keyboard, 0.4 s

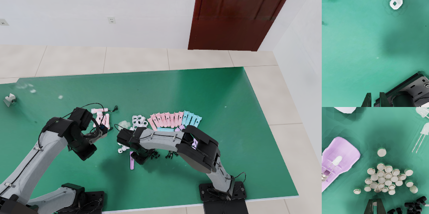R -78 884 256, 1 100 0, 65 0 76, 6. L -302 754 236, 0 100 -1, 75 -1 -66, 12. Camera 900, 0 85 52, 100 0 0

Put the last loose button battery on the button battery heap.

R> w1 x3
